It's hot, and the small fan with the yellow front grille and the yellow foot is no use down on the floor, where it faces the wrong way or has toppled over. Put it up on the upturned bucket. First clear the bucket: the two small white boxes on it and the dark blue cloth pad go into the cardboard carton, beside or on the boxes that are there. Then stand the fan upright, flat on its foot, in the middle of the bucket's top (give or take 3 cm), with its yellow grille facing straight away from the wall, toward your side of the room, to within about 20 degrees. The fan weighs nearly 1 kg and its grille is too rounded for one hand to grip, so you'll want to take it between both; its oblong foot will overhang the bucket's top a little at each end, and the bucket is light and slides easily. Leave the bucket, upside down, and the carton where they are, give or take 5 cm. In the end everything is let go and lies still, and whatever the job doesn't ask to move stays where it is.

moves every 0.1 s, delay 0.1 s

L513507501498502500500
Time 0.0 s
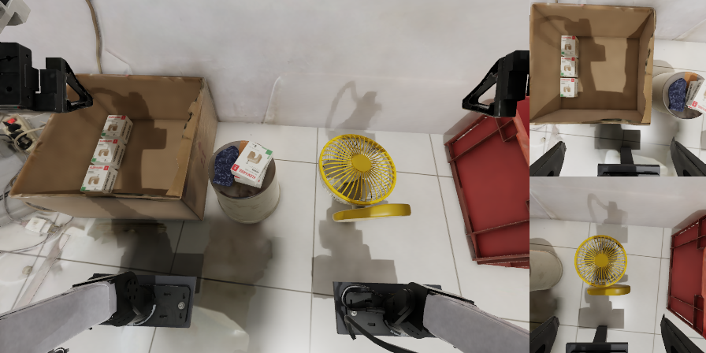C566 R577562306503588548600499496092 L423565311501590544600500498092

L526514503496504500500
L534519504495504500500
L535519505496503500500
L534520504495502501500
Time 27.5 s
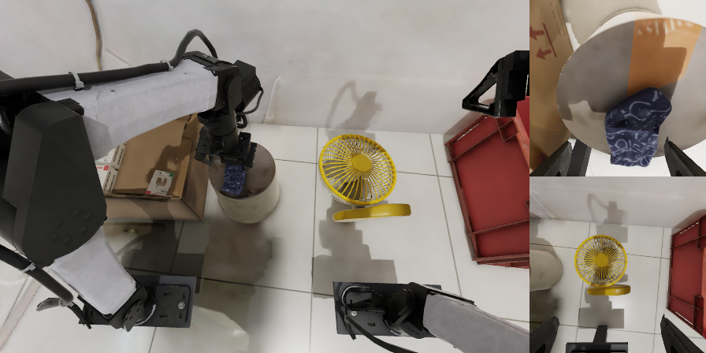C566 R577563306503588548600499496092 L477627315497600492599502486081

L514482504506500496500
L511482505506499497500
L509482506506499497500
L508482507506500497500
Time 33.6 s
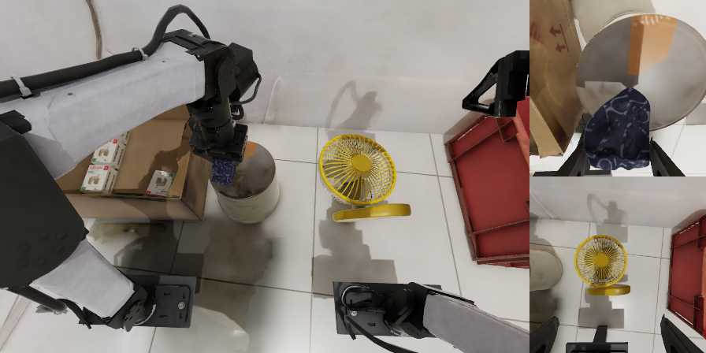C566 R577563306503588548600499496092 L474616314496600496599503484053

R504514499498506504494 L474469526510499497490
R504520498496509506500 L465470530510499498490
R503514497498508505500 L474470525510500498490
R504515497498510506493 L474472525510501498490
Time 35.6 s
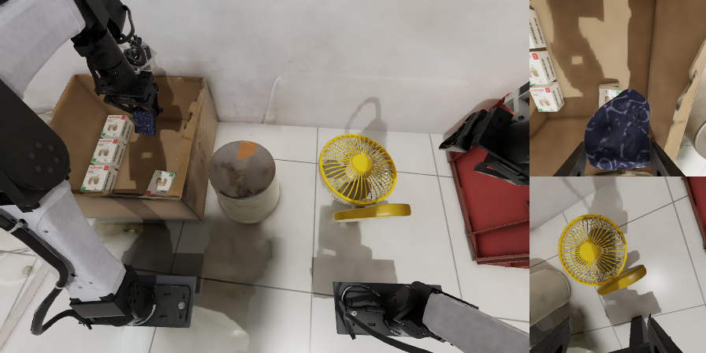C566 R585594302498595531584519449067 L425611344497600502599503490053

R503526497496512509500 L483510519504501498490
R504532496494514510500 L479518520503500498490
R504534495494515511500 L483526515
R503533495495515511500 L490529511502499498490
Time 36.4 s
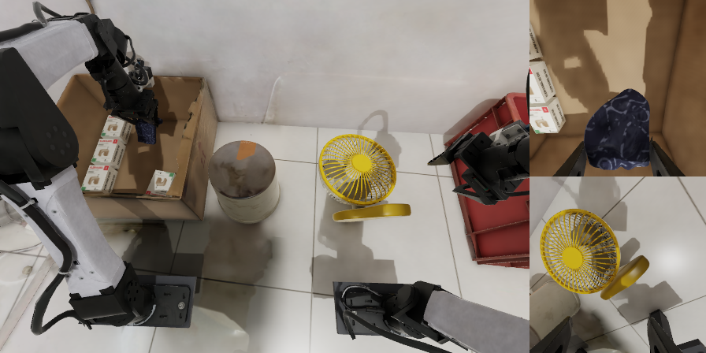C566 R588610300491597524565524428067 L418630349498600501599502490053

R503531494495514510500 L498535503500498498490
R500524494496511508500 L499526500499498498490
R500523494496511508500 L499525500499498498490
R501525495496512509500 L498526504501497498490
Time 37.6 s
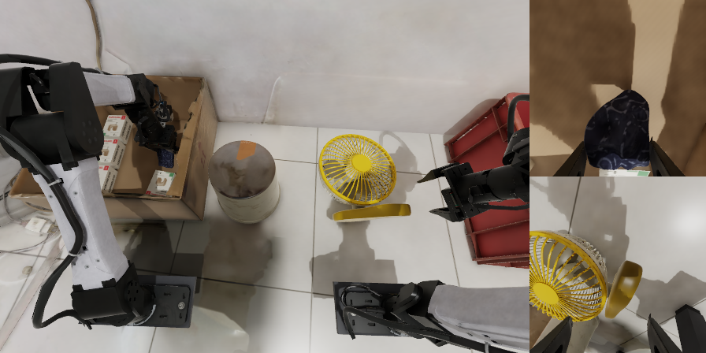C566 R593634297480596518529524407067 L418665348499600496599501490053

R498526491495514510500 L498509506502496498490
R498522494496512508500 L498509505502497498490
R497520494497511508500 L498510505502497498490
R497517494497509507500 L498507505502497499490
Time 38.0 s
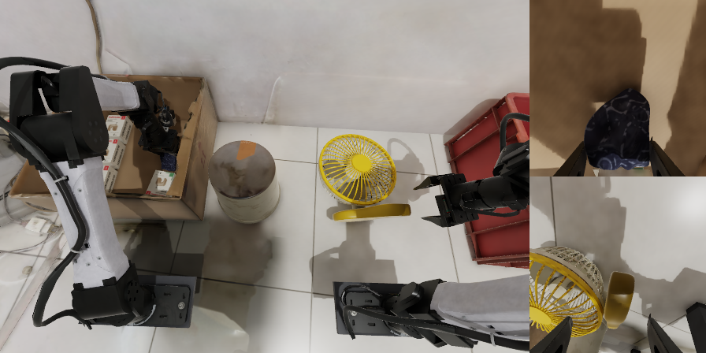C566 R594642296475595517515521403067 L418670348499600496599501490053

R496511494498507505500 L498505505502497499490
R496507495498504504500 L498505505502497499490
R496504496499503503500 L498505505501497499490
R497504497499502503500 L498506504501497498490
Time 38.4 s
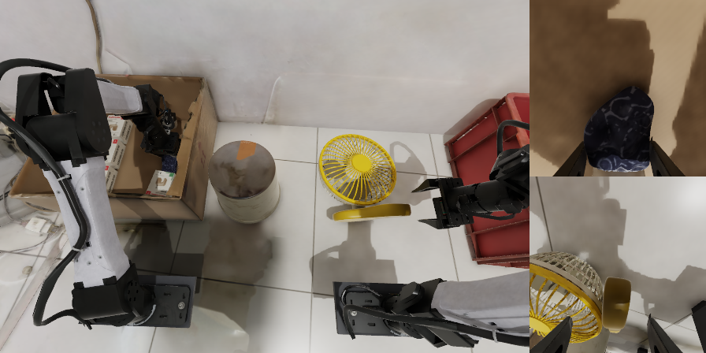C566 R594644295474595517510520403067 L418673348499600496599501490053

R497504497499502503500 L498505506502497499490
R497504497499502503500 L498502508503497499490
R497503497 L498499507502497499531
R497502498 L498498506502497499531
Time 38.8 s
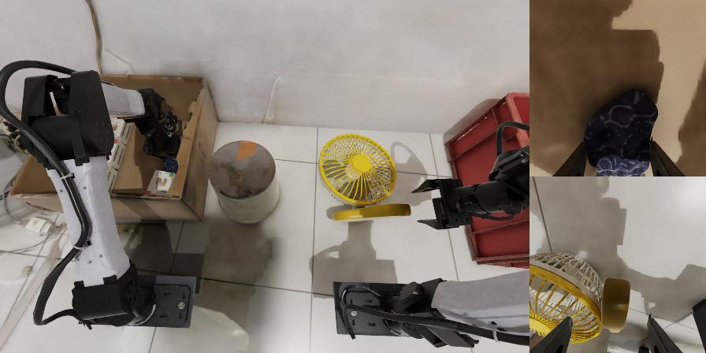C566 R593645295473595517508520402067 L418676347499600496599500490057

R498501499 L498497506502497499522
L498496507502497499500
L498496507502497499500
L498496507502497499500
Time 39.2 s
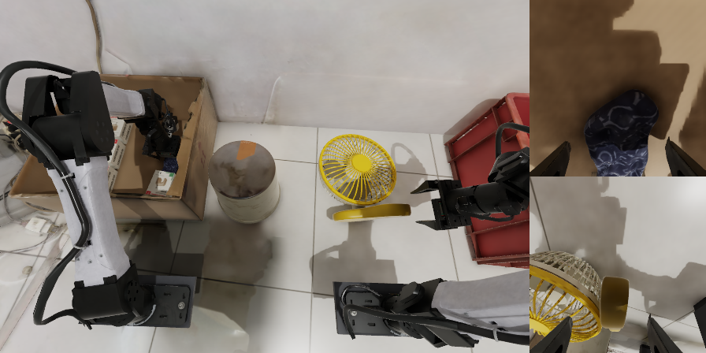C566 R593645295472594517507519402067 L418676347499600496599500490083

L498496507502497499500
L498496507502497499500
L498496507502498499500
L499497505
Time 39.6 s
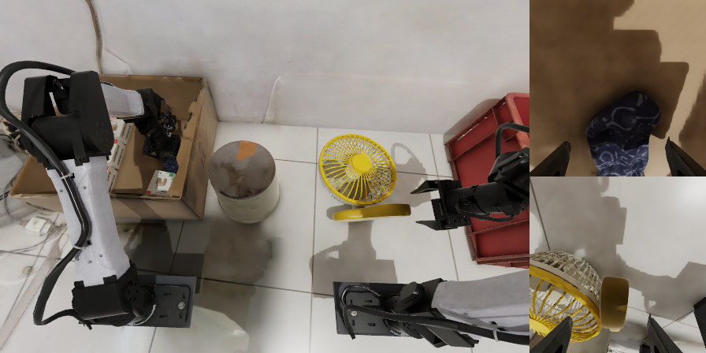C566 R593645295471594517507519402067 L417676348500600497600500492083

L500498503
hold
hold
hold
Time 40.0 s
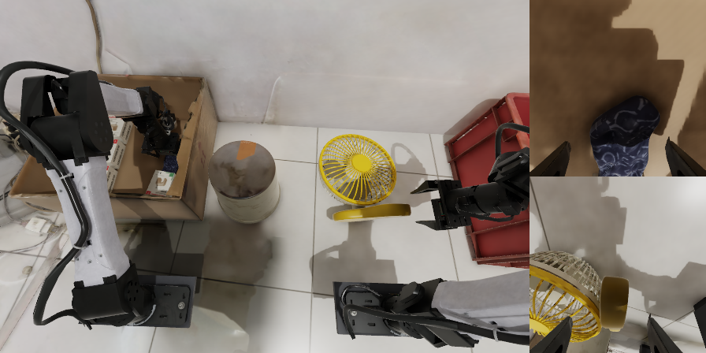C566 R593645295471594517507519402067 L417675349500600498600499493083

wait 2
R500510501500499501500
R500519502
R499517501
R497514501499499502500
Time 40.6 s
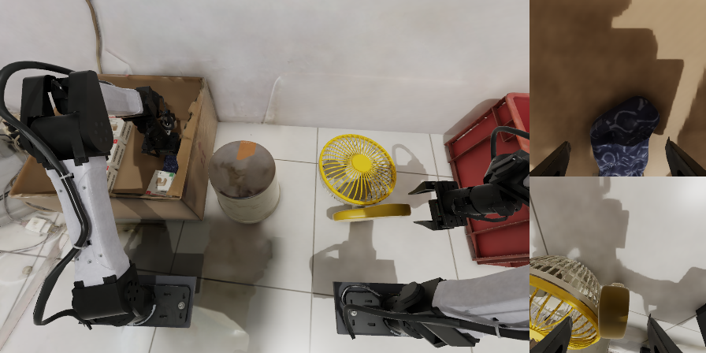C566 R593649295471594516507519402067 L417675349500600498600499493083

R498512504
R498513504
R497509503
R496507502
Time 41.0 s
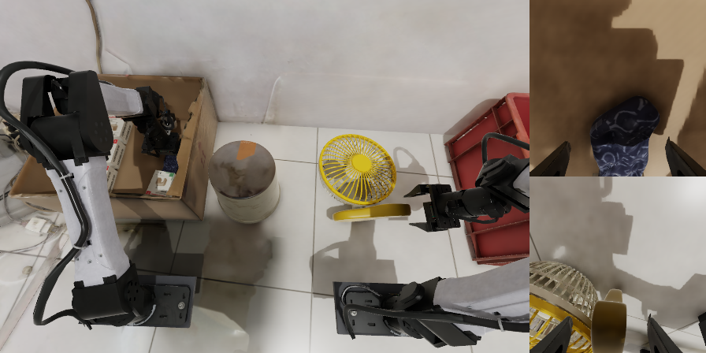C566 R593654295470594516507518402067 L417675349500600498600499493083

R496507503
R495508504
R494508504
R494508504
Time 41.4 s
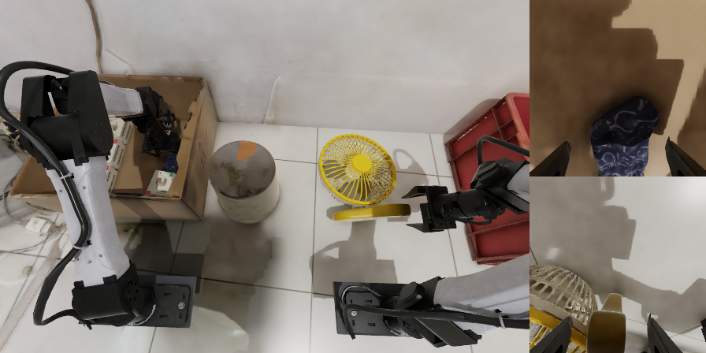C566 R593656295470594516507519402067 L417675349500600498600499493083

R495506503
R495503502500498500489
R496501502500498500489
R497500503500498500495
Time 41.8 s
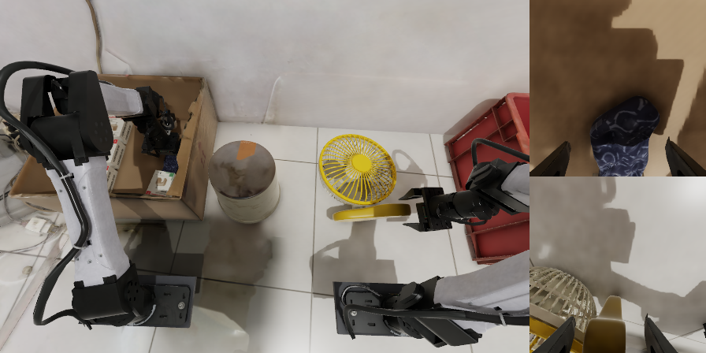C566 R592658295470594515507518402059 L417675349500600498600499493083

R498500503
R498500503
R499499503
R500499503501500500460
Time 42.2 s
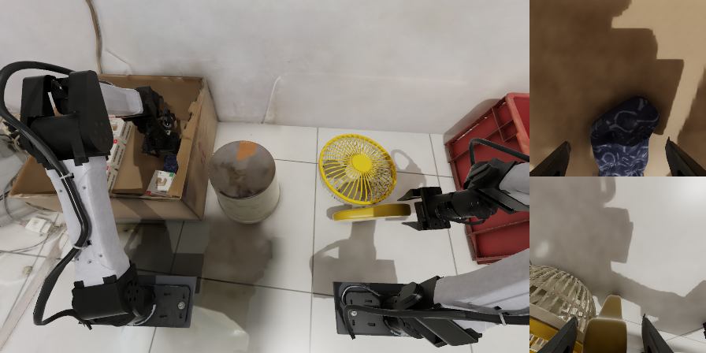C566 R591658296470594515508518402056 L417675349500600498600499493083

R501499502501500500460
R501499501500500499465
R501499501500500499465
R501499501500500499465
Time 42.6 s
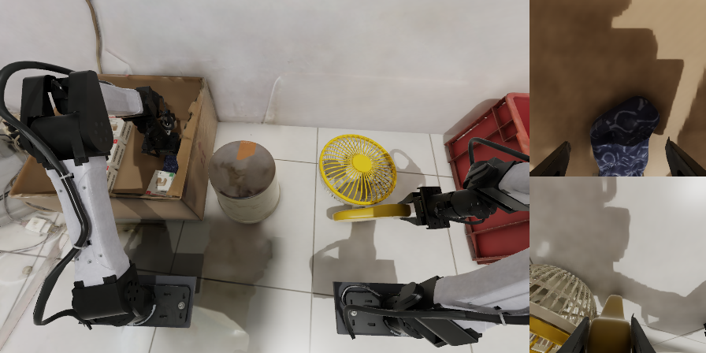C566 R591658296469594515508519402035 L417675349500600498600499493083

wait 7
R492499495500507500490 L500488500
R484499490501514500490 L500477500
R474499484500521500490 L500463502
R465499480500524503490 L500449509506500501500
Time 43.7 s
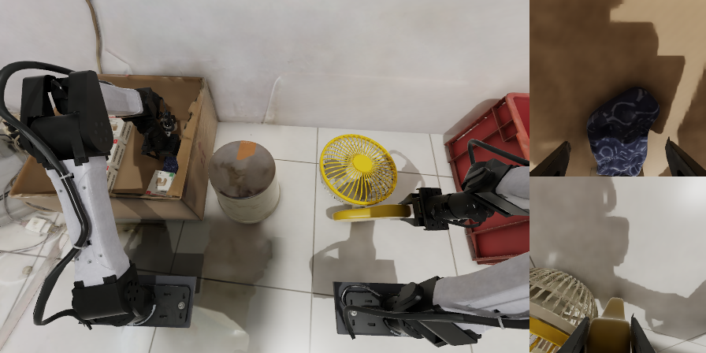C566 R590658295476595518501519402035 L418675346501600493600498493083

R462499482500522506490 L502438516511500501500
R463499484500521507490 L505434515514500501500
R467498488500519507490 L508440505512500501500
R468498490501519507490 L510447498509500500500
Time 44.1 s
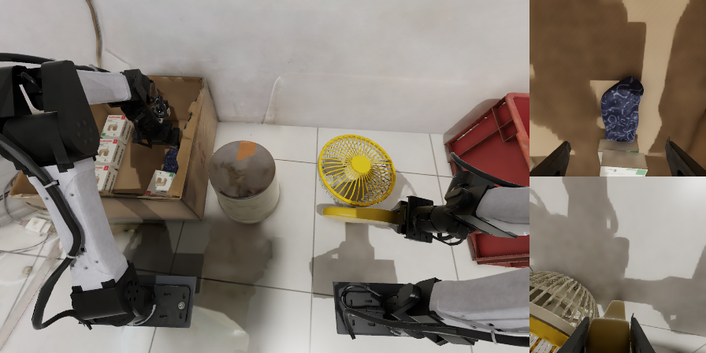C566 R582658290483596523480519404035 L417659350500600502600500493083

R469498492501518506490 L512450496508500500500
R470498493502519506490 L514449497509500500500
R478498496502514506490 L513462496507500500500
R479497497502513506490 L513461496507500500505
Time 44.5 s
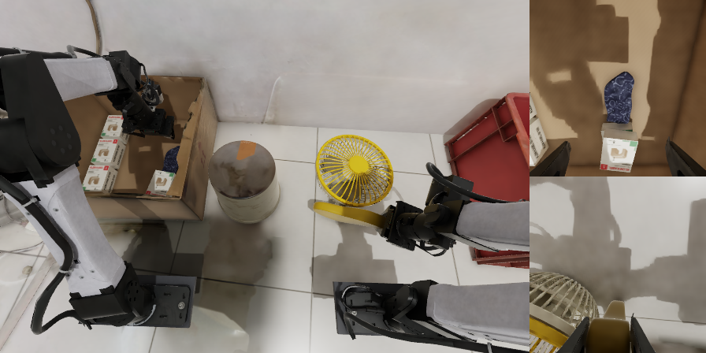C566 R574658287487596525464519409035 L419645351499599511600502493083

R479497499502514505490 L513460495507499499505
R477497499503515504490 L514452495508499499500
R483497501503512504490 L512461497508500499500
R490497502503508504490 L512460497508500500500
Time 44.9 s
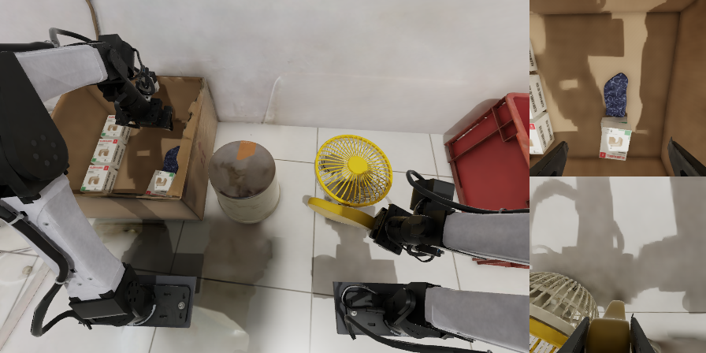C566 R569658286490596526452518414035 L421634351498598518600503494088

R496497503503504503490 L513460494507500500500
R498497503503503502490 L515453494508500500500
R499497503503502502490 L511462496508500500500
R499497503503502502529 L510462498509499500500
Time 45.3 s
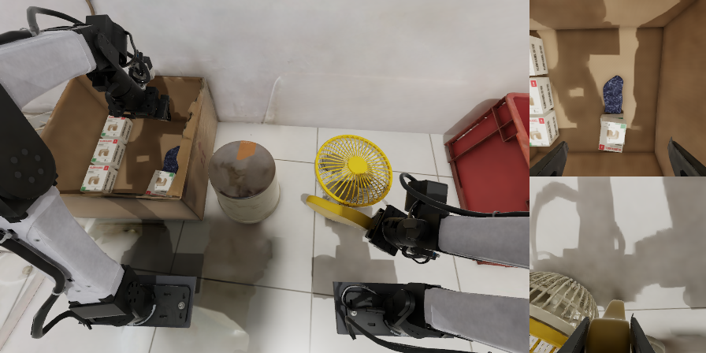C566 R567658285490596527449518416035 L423623351498597524600504493088

R499496504503501502529 L509462498508499500500
R499497503502501502524 L509468497507499500500
R501495495 L507474499506500500500
R502489492 L505480501505500500500
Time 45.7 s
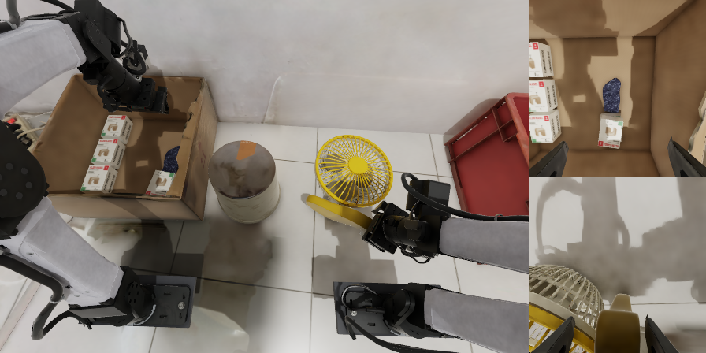C566 R566657287488594530448520417062 L425616350498596528600504494088

R504484493 L504484500504500500500
R505483498 L504484501504500500500
R506485500 L504484501504500500500
R506487502501498498500 L504486501504500500500
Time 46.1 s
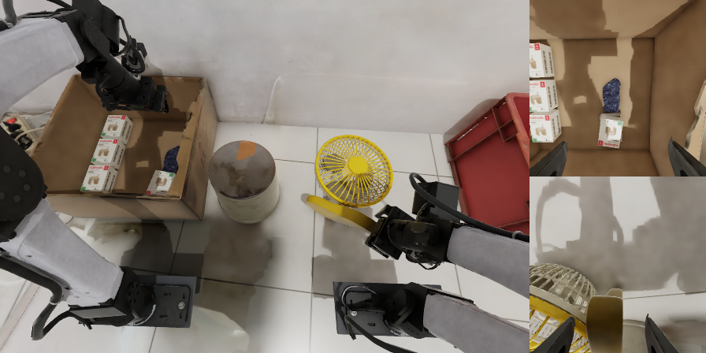C566 R566653283487595528446517418062 L425615350498596529600504494088

R506487504502497497500 L503489502503500500500
R506488504502497497500 L501495501
R506488504501498498500
R507488503
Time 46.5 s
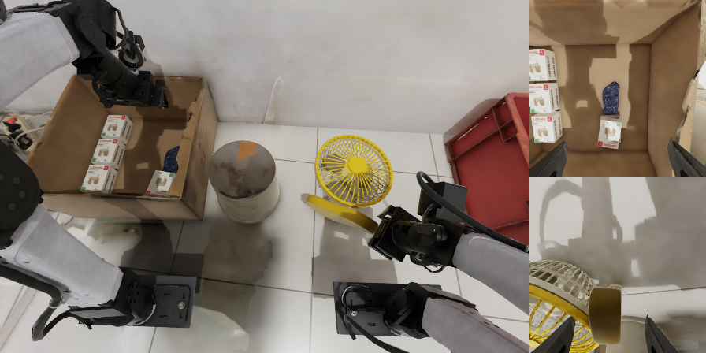C566 R566650282487595529446518418062 L426611350498595532600504494088

R506490504501498498500
R505492505502498497500
R505495505501498498500
R504496504500498498500
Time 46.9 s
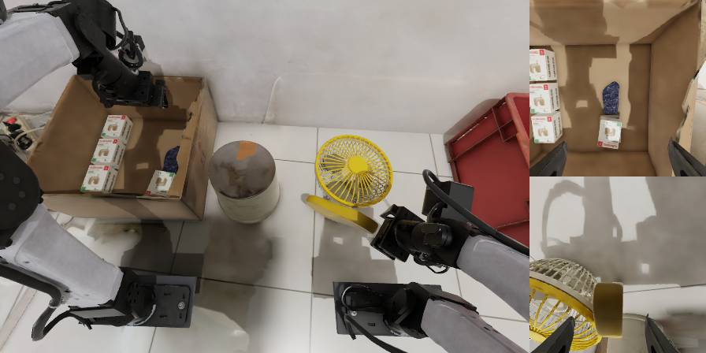C566 R567648282487595530446519418062 L426611350498595532600504494088

R504497503500498498500
R504497503500498498500
R504498503
R503499501
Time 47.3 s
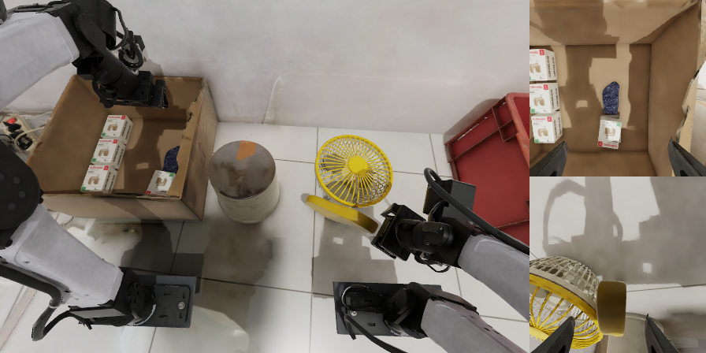C566 R567647283488594530447520417062 L426611350498595532600504494088

R502500500
hold
hold
hold
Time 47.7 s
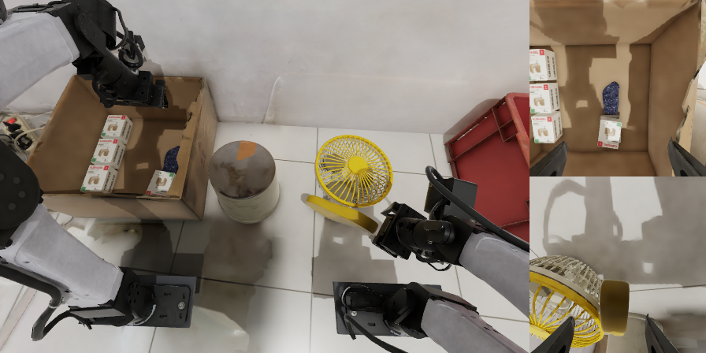C566 R567647284488595530448520417062 L426611350498595532600504494088

hold
R504502499504494500509
R507503499509487501509
R505505499512480502510
R496508496511473503506
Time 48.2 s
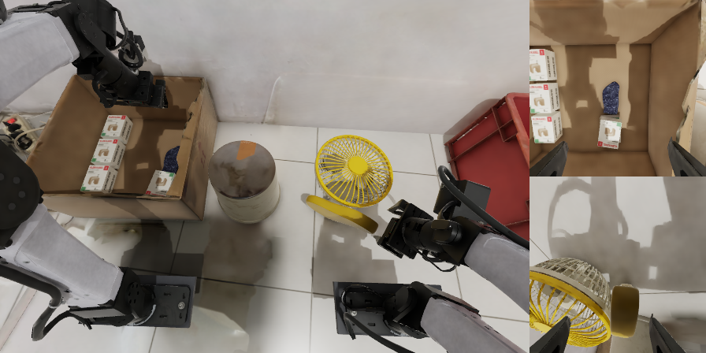C566 R572646285488593535450525417072 L426611350498595532600504494088

R489509494510470504509
R487507496511469505507
R487505498513469505509
R489502502515469505506
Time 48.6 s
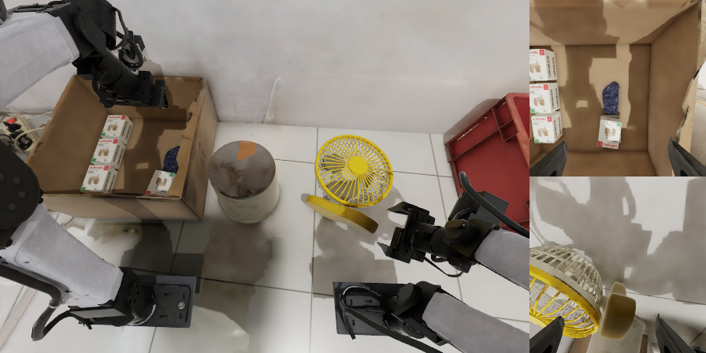C566 R572649283476590537469529409083 L426611350498595532600504494088

R492498507518470504506
R493497509519470503500
R491497506520471504500
R491497504520472504500
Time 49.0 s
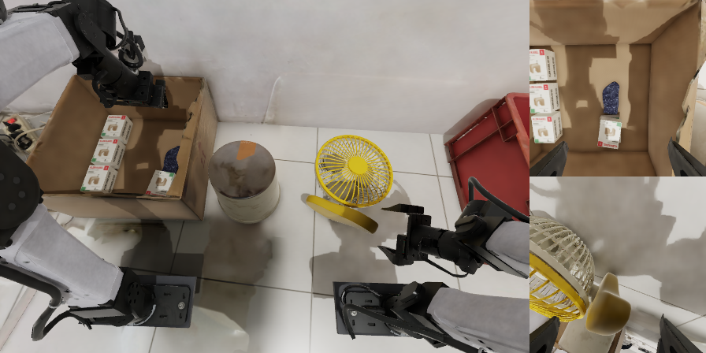C566 R571651283461584539492539408090 L426611350498595532600504494088

R492496503522474504500
R493496503523474503500
R493495503525476502500
R493495502526476501500
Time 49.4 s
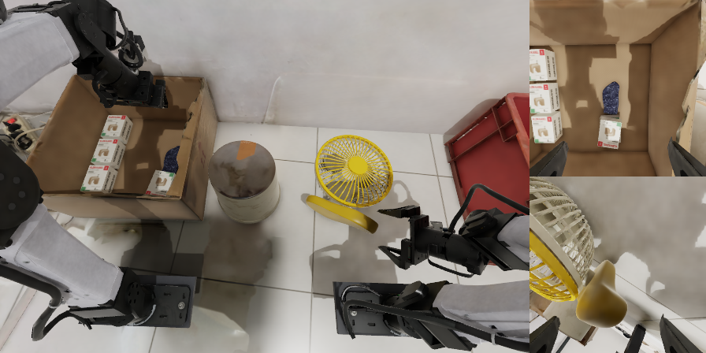C566 R570651282447575540510552415090 L426611350498595532600504494088

R494495502527478502500
R495496502527479502500
R496497502528480501500
R496498502529481501500
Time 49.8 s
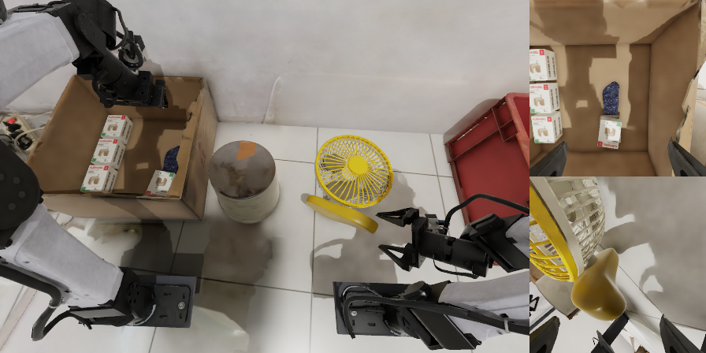C566 R570651281435564541523568430090 L426611350498595532600504494088

R497499502530482501500
R498500503530483501500
R499500504530484501500
R500501505530485501500
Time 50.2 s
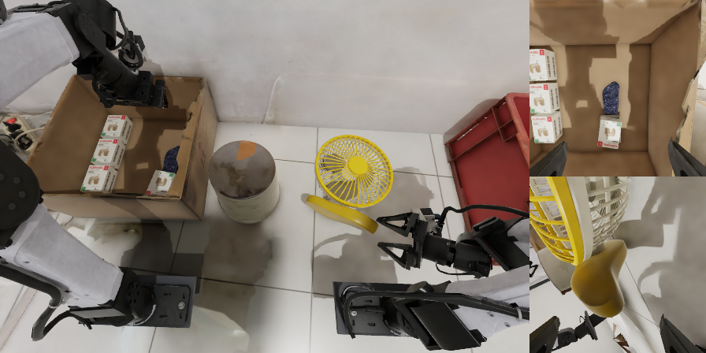C566 R570652280424551541530583453090 L426611350498595532600504494088

R501501506529485502500
R502501507529485502500
R502500508526487501500
R502498509522489500500
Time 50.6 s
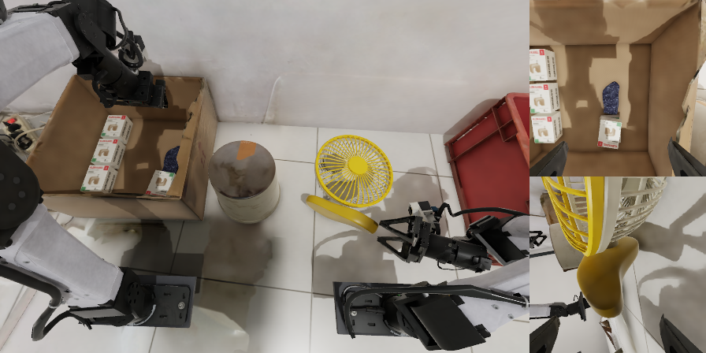C566 R571653281415537538530593478090 L426611350498595532600504494088

R501496509519490501500
R499497508515492501500
R495499505510495501500
R493498502506498501500
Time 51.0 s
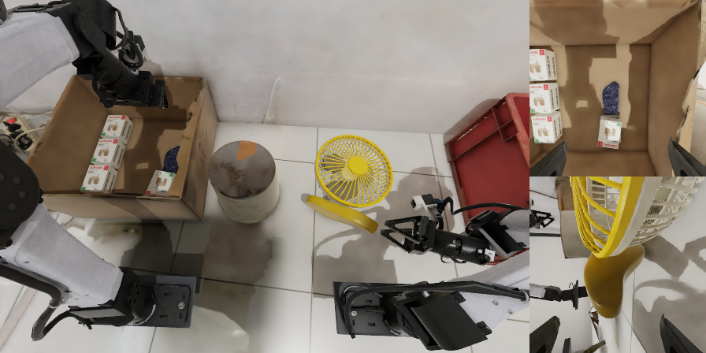C566 R574653283411530535531595497090 L426611350498595532600504494088

R493497502503499502500
R493497501
R493498502
R494498501
